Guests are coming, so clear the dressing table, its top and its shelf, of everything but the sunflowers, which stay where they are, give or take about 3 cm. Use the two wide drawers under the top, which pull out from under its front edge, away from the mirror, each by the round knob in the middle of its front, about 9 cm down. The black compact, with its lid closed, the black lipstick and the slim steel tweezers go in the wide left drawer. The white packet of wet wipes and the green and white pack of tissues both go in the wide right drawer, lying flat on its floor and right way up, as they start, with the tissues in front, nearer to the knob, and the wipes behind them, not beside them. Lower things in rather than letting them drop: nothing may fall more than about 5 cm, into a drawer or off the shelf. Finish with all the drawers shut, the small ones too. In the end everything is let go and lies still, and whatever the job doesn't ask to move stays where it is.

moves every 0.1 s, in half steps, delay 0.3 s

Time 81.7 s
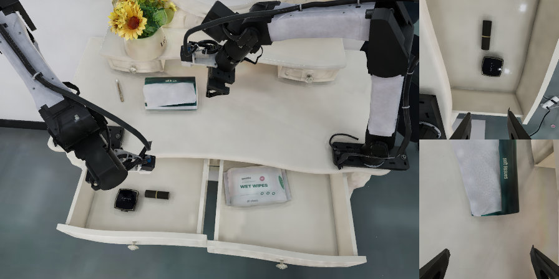C562 R495663382455588512505489599091 L439676317499600501501501400039

R468514484477484511500
R468514486477484511500
R468514484477484511500
R469514482479482511500
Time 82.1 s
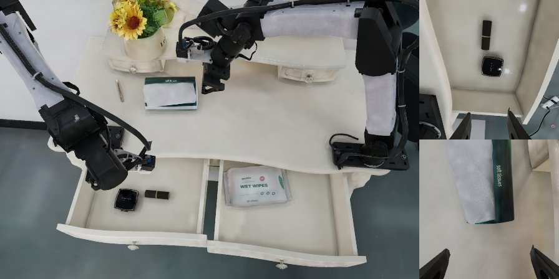C562 R492664385454588510505491599091 L439676317499600501501501400039

R475514477479482509500
R479514474479482509500
R479514474481484508500
R479514474481484508500
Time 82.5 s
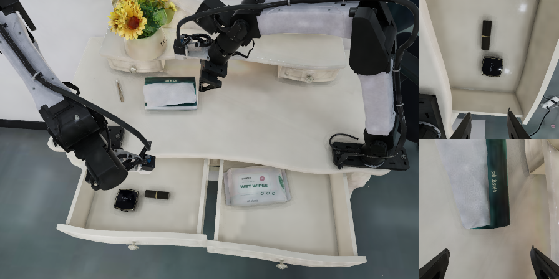C562 R490664387454588509505492600091 L439676317499600501501501400039

R479514474481484508500
R483512474481486508500
R485504474483488508500
R485496478487490510500
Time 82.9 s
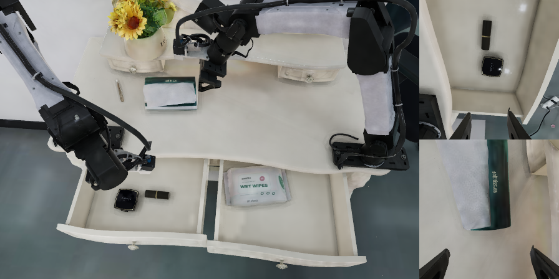C562 R490664387454588507504494600091 L439676317499600501501501400039

R488494481491492507500
R492496487493496505500
R493498493497498504500
R496500497
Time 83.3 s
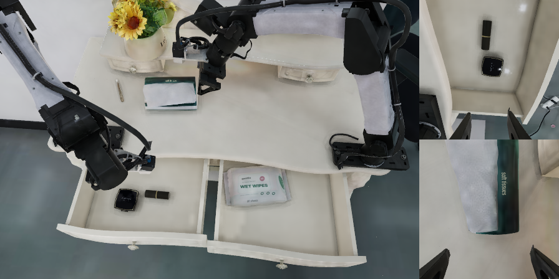C562 R489666385452588500500499600091 L439676317499600501501501400039

hold
R502502500
R504504500
R502504500
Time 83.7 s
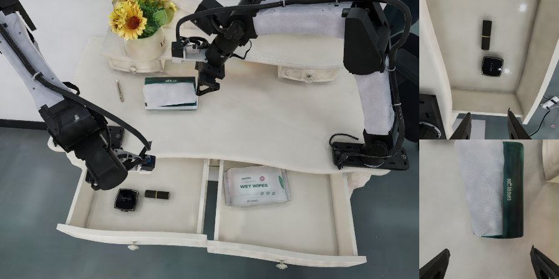C562 R487665384450586498498501600091 L439676317499600501501501400039

R504504500
R504504500
R504504500
R504504500
R504504500
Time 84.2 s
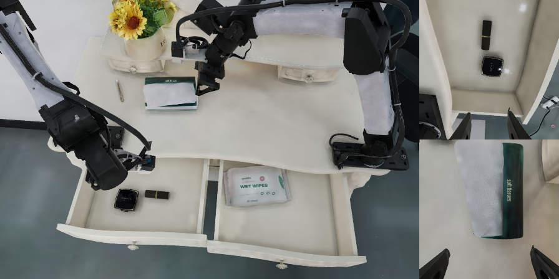C562 R487665384449586498498501600091 L439676317499600501501501400039

R493506505
R479506509
R468508514500504498500
R462502517
R471494512
R480490504
R482508500
R478528499
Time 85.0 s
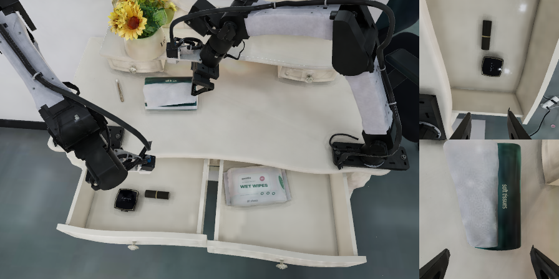C562 R484668386451587498499502600091 L439676317499600501501501400039

R474548499
R476556499
R481564494
R485570490
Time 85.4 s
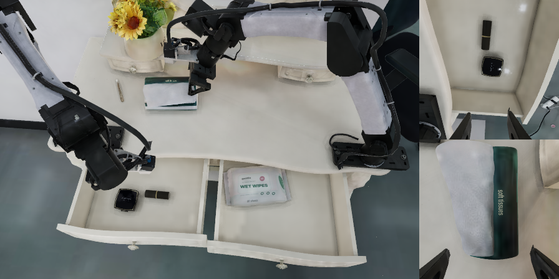C562 R481670387449586499500501600091 L439676317499600501501501400039

R490564487
R495562489499500494500
R501552492499500492500
R505540493499502492500
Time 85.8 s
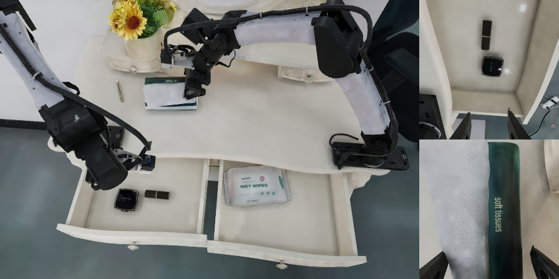C562 R477677388447585498500502600091 L439676317499600501501501400039

R505526495501502494500
R503518496
R502514498
R502512498
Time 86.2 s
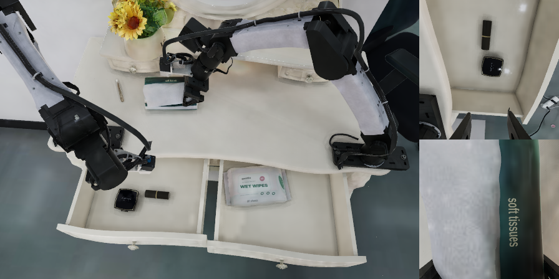C562 R477682386448585497499503600091 L439676317499600501501501400039

R502512500501500496494
R502512500501500496494
R502508500500500498488
R502508500500500498488
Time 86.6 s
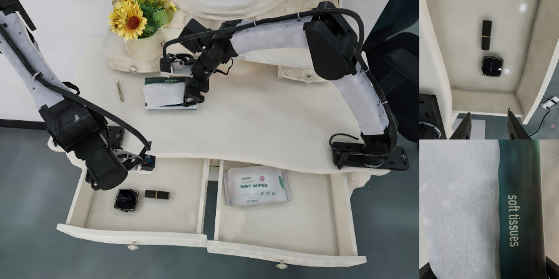C562 R477683387449586498500502600090 L439676317499600501501501400039

R502508500500500498488
R502508500500500498488
R502506500500500498494
R502506500500500498494
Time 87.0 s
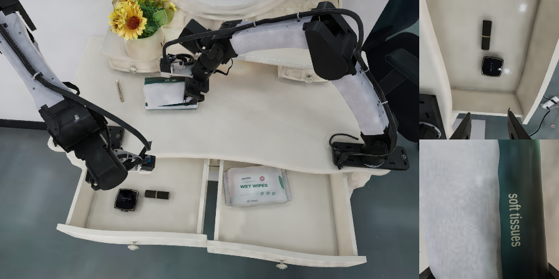C562 R477683387449586498500502600081 L439676317499600501501501400039

R513472490500500498494
R524438481500500498504
R520438483
R514442486
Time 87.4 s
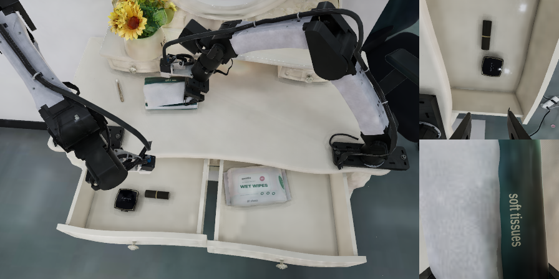C562 R477683387449586498500502600081 L439676317499600501501501400039

R501442490503498508500
R501442490501498508500
R499442490501498510500
R499442490501498510500
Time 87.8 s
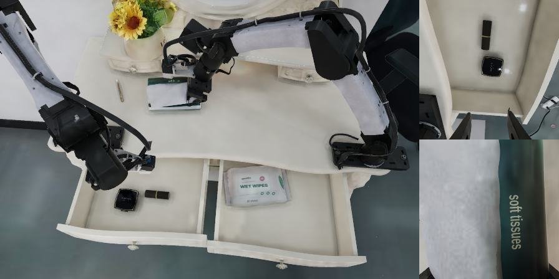C562 R480683386453588498501502600081 L439676317499600501501501400039

R497446492501498510500
R489450495501498512500
R486456498501498512500
R488470498501498508500
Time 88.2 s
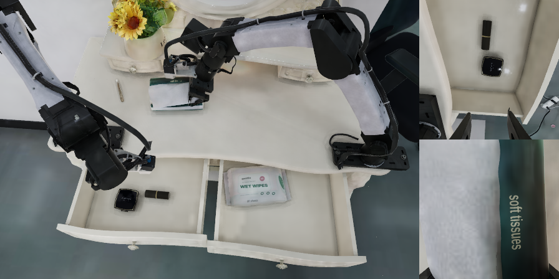C562 R482682385455589498501502600081 L439676317499600501501501400039

R492486497
R492494497
R494494499
R494494501
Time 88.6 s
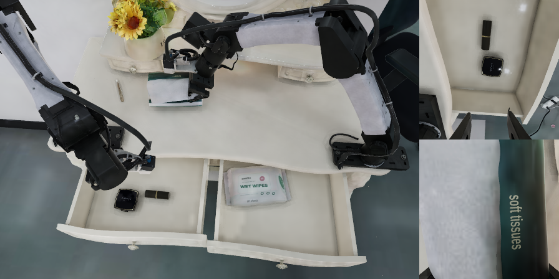C562 R481677385452588500501501600081 L439676317499600501501501400039

R494494501
R494496503
R494494503
R494496503
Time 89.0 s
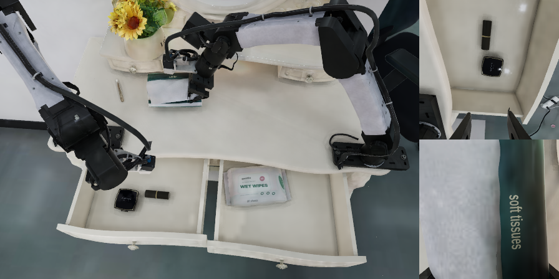C562 R481677385451587499500502600081 L439676317499600501501501400039

R496498502
hold
hold
hold
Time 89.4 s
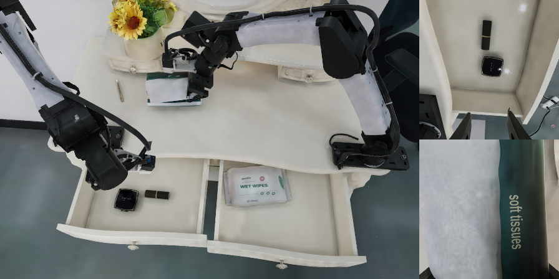C562 R480676385451587499500501600081 L439676317499600501501501400039

R517502476500502500490
R536500453
R556502431
R546500448
R549502454
R557510453501506496490
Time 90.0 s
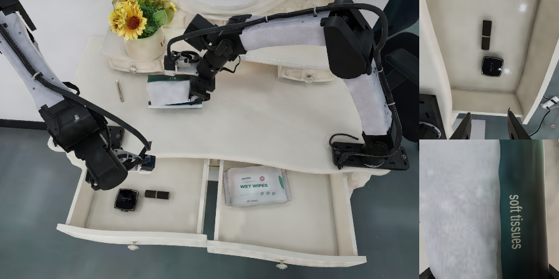C562 R482675380449586498499502600081 L439676317499600501501501400039

R569516439501506494490
R551512455501506494490
R551512455501506494490
R559514454501508494490
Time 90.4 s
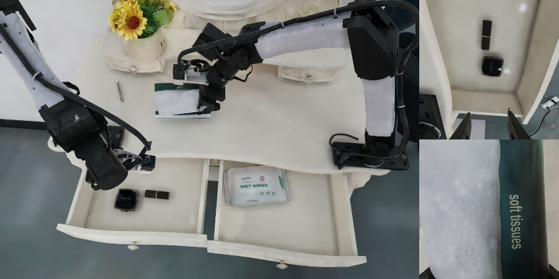C562 R489673370448586498499502600081 L439676317499600501501501400039

R571516441501508492490
R551514459501506494490
R549514460503508496490
R557518457503508496490
